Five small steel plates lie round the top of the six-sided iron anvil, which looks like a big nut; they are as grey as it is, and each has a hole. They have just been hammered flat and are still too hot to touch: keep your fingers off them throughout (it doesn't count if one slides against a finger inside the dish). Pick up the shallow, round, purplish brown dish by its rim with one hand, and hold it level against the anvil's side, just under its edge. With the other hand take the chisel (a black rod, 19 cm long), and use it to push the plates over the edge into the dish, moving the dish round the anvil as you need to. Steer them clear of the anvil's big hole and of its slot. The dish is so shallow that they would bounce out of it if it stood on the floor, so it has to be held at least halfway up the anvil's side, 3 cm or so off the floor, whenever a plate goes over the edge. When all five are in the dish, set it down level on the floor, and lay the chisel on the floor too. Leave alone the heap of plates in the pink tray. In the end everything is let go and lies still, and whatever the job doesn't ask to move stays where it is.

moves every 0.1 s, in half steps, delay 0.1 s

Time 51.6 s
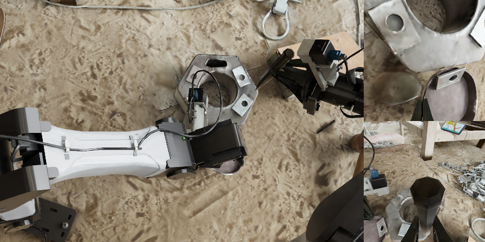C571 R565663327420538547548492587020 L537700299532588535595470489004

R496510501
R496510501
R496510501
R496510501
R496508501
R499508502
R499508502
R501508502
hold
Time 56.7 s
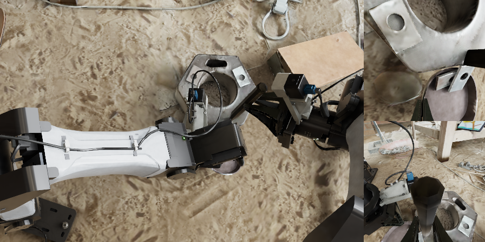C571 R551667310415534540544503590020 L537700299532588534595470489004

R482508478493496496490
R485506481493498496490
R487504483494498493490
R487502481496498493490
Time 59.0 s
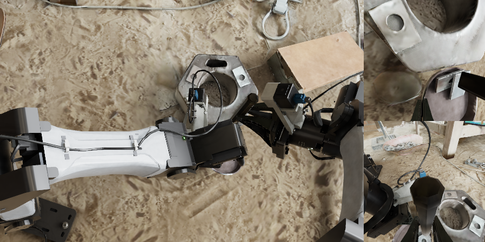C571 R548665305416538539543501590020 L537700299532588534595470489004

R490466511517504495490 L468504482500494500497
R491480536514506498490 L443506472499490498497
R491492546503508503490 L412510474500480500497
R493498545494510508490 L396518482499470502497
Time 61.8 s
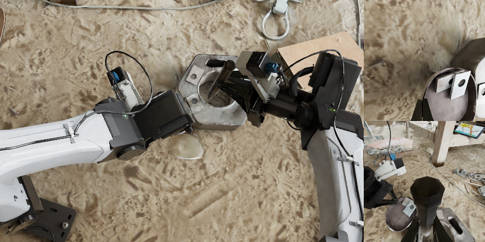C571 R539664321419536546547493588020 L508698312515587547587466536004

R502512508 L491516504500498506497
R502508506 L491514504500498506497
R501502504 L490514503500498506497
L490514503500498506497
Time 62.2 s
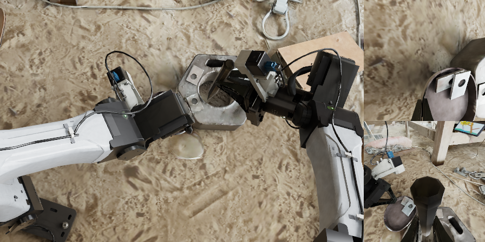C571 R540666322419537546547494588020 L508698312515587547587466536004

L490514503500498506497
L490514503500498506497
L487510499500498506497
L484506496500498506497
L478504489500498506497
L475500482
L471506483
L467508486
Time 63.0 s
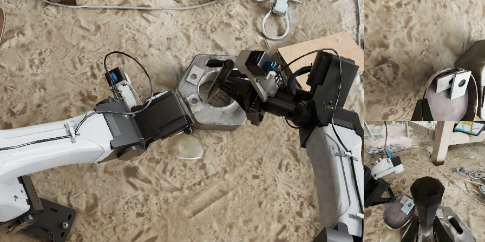C571 R540666322419537546547494588020 L506698312512587547587468537004

L467514486
L472518487
L481514491
L484510494
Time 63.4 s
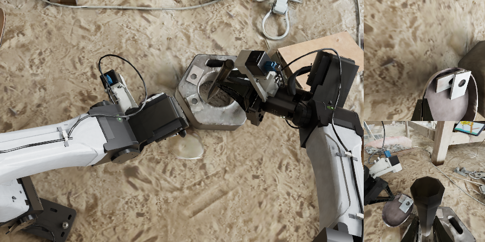C571 R540666322419537546547494588020 L505699311512587547587468537004

L488508495
L491508496
L493508498
L496508499
L501508502
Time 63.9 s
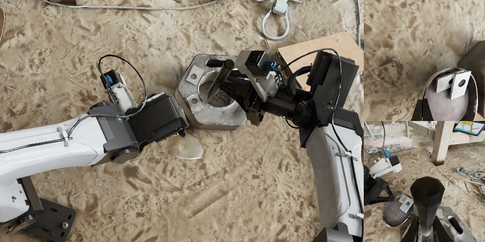C571 R540666322419537546547494588020 L505699311513587547587467537004

L503506503
L505502505
L508496506
L507494504
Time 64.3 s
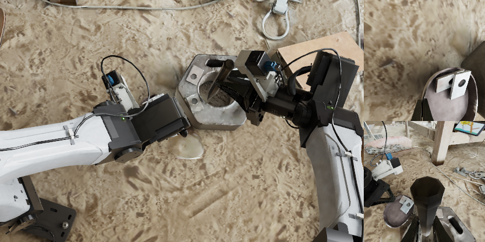C571 R540666322419537546547494588020 L505701312511588547587469537004

L505494503
L502496501
L502496501
L502496501
L502496501
L502496501
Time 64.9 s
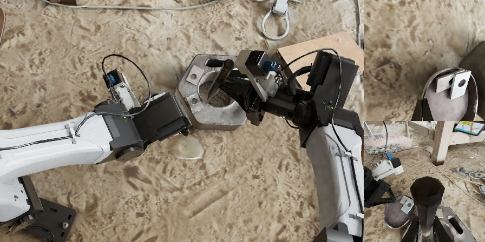C571 R540666322419537546547494588020 L506700312512588547587468537004

hold
hold
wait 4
R498500501500498500490
R496500499 L501500502
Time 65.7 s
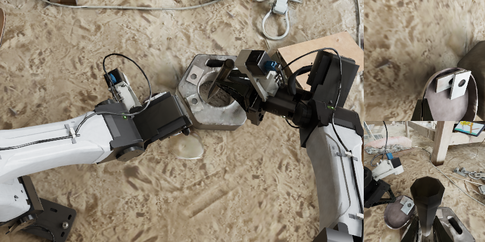C571 R540666322419537546547494588020 L506700312512587547587468537004

R491500498500496500490 L503500503
R489500497 L505500505
R489500497500496500490 L505502503
R488502495500496500490
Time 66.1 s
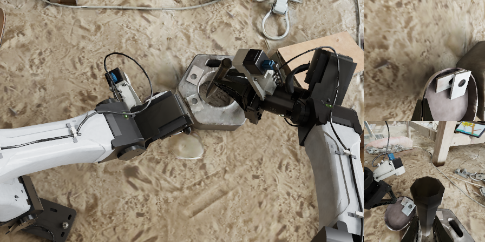C571 R538665322418537545545493589020 L507700313512587547587468537004

R486502495498494501490
R486502493
R483502492498494501490
R481502491498494501490
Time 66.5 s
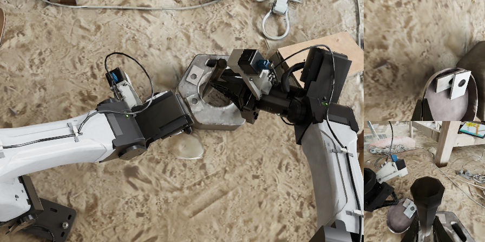C571 R536665322417537542543493590020 L507700313512587547588469537004

R477502490498492501490
R474502488498492501490
R474502488498492501490
R474502488498492501490
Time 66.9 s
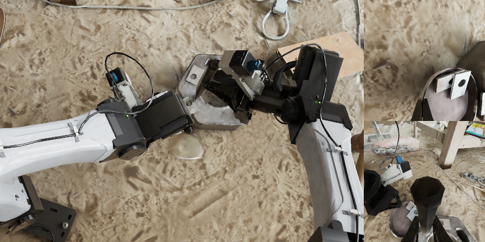C571 R532665321416537539539493592020 L507700313512587547587468537004

R474504488498492501490
R477504490498492501490
R483504492
R488504493498496501490
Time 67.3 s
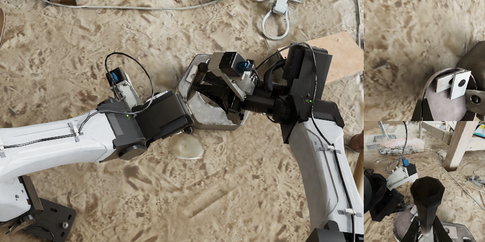C571 R528665320414537535535493593020 L507700313512587547588468537004

R486506493496496501490
R484506494496494501490
R486504493
R492500492
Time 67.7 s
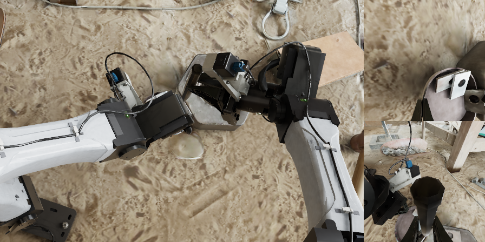C571 R525666319413537532532494595020 L507700313512587547588468537004

R496498493
R498498494
R498498494
R498498494
R498498494
R498498494
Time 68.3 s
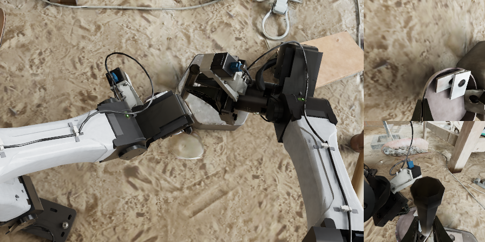C571 R525666319413537532532494595020 L507700313512587547588468537004

R499498496
R499498496
R501498496
R501498496
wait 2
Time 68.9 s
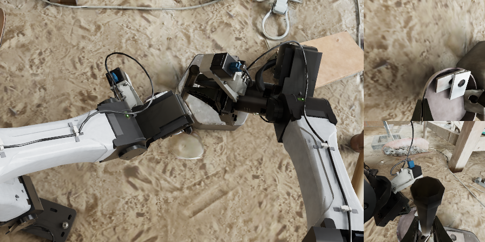C571 R525666319413538531532495595020 L507700313512587547587468537004

hold
hold
hold
hold
hold
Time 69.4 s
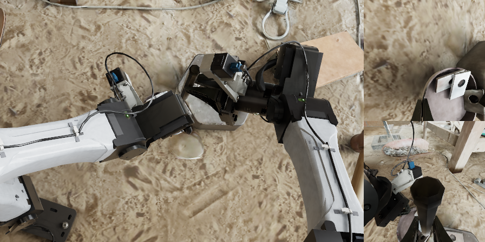C571 R525666319413537532532494595020 L507700313512587547587468537004

hold
R499494496504500501490
R500488492506500500490
R501476487510500499490 L495500497
R504470484513502501490 L491500496
R524482496509512502490 L466502513
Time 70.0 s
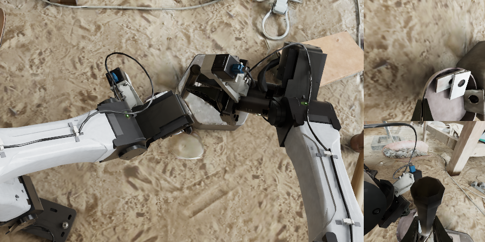C571 R525660317413535535532487594020 L507700313512587547587468537004

R543494507505520505490 L444504529
R557506518500526506490 L437508550501504504497
R560514523494528508490 L442518553498512509497
R549514520494524508490 L458526544494518510497
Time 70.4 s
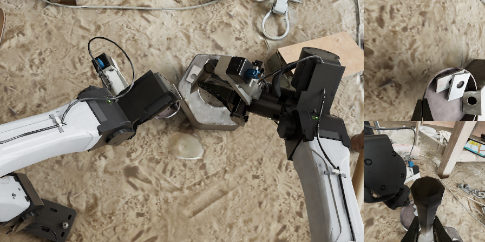C571 R533658320417530546543483589020 L499697326512585552584464539004

R549510520494526508490 L476528544490522511497
R552508524496528507490 L496530547488524509497
R552506524496528507490 L510524547489522507497
R544518519489524507490 L528504557494518502497
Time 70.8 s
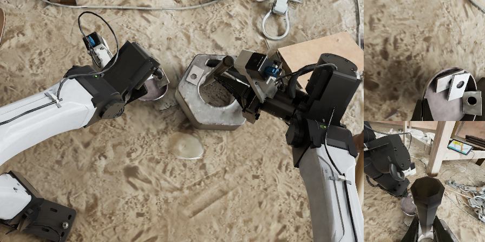C571 R539657323421526555552483583020 L495701334510587548588470537004

R537528515487520506490 L534494557495514497497
R533532514488518503490 L530496552495510497497
R527532516490514501490 L523502533495508497497
R516538523487510499490 L524502519495506497497
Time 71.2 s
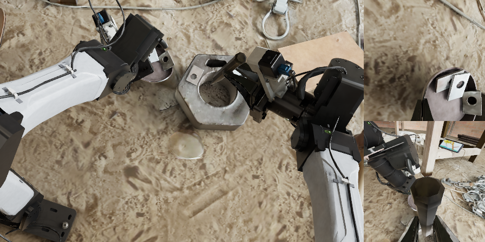C571 R542657324423525558557487581020 L499699344511587548589470535004

R510542528487506499490 L525502510495506497497
R508546531487506499490 L525500508495504497497
R504538532489506499490 L522502498495504497497
R500526531493504498490 L520504489493504498497
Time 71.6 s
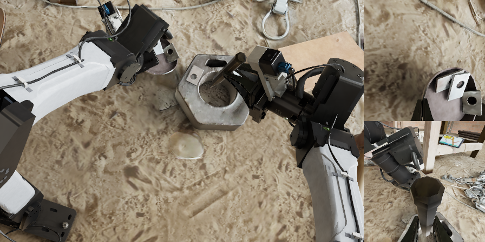C571 R542661325423526558558492581020 L501699347511587548589469534004

R496522532495502495490 L519504485493504498497
R496520532497502495490 L521504484495504497497
R499512533498502494490 L524502483495506497497
R499510533 L526502483495506497497
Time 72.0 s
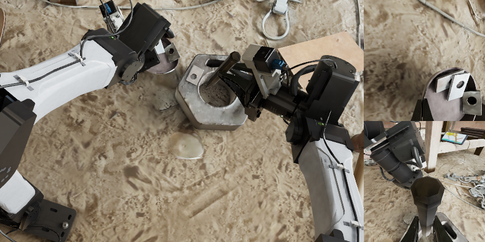C571 R540663326421527555556495583020 L502698347511587548589470534004

R502508532500502494490 L523502486495504497497
R506510530500504494490 L517504487495504497497
R507508527501506496490 L513506488495502497497
R509508525501506496490 L513508486495502497497
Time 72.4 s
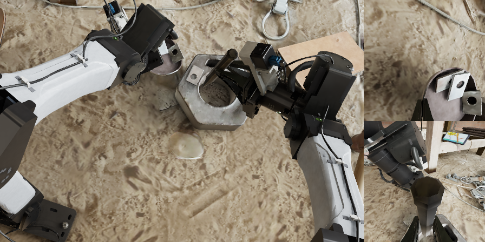C571 R539663327421527554555494583020 L503698347512587548589469533004

R509510525500506494490 L513508486495502497497
R508512523498504494490 L511508487495502497497
R508508521499504496490 L510508489495502497497
R506504513 L506506492
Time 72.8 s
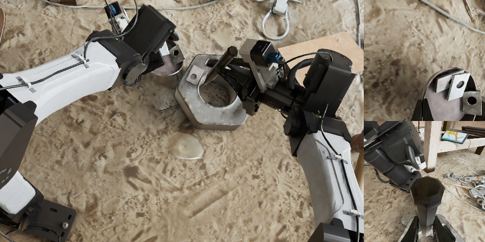C571 R540665329422529555556495583020 L504698346513587548589469533004

R502500506 L504506493
R501498504 L503504495
L501502498
hold
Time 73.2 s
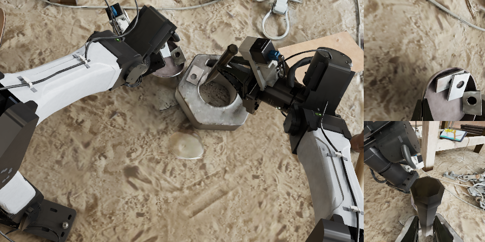C571 R540665330422529556557495582020 L505698345514588546589468533004

hold
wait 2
R496500501 L499502498
R494500502 L501500498
R492502502 L503502495
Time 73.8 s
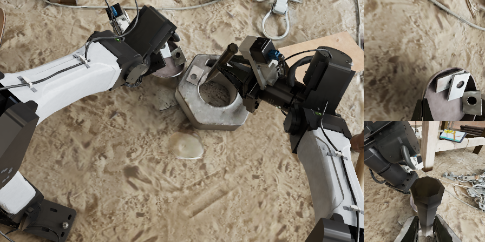C571 R540664330422529556556493582020 L505698345514588546589468533004

R492504502498498501490 L505502495
R491506504 L505500497
R491504506496496501490
R487502507
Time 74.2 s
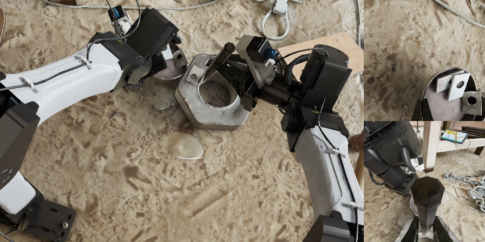C571 R539665331421529554555493583020 L506699344514588546589468533004

R487500506498496501490
R483500505498494501490
R483500507
R481500507498494501490
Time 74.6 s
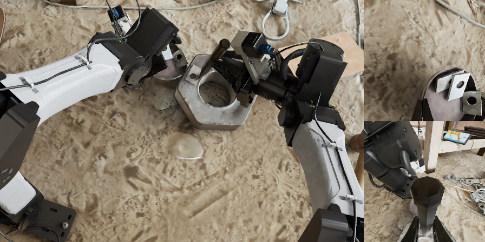C571 R536665333420529552553493585020 L506699344514588546589468533004

R481502507
R482502509498494501490
R482502509
R482502509498494501490
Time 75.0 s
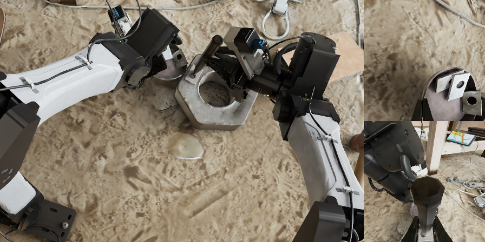C571 R533664334418529550550493586020 L506699344514588546589469533004

R479502508
R480504511498494501490
R480508511496494501490
R484508510
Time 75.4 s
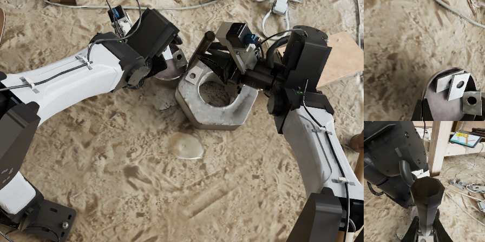C571 R530665336416529547547493588020 L506699344514588546589469533004

R485506506498496501490
R485502506
R486500508500496500490
R487500507
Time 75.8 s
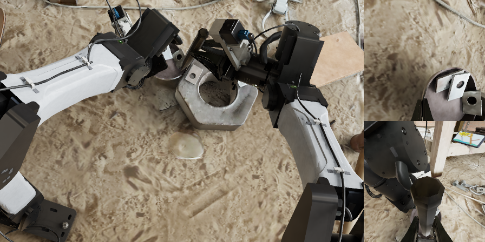C571 R527666337415529545545493589020 L506699344514588546589469533004

R491498504
R492498502498498501490
R496496501
hold
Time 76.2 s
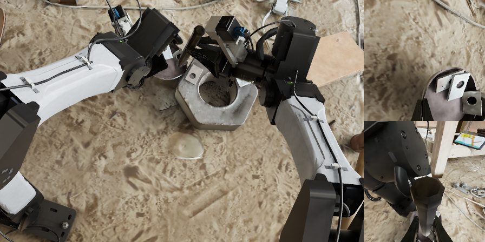C571 R526665339415529544543492590020 L506699344514588546589469533004

R499502496
R499504496
R499504496
R499502498
